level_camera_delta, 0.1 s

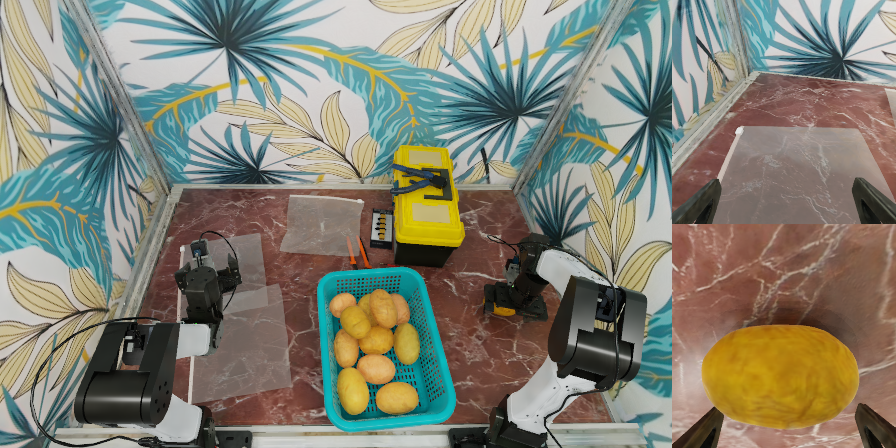R 440 858 408, 0 100 -2, 98 0 -20, 92. L -301 782 504, -26 30 92, 96 1 27, 93. Camera 895, 1 78 63, 100 -2 0

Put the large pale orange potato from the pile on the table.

R494466500500498500482 L500500500
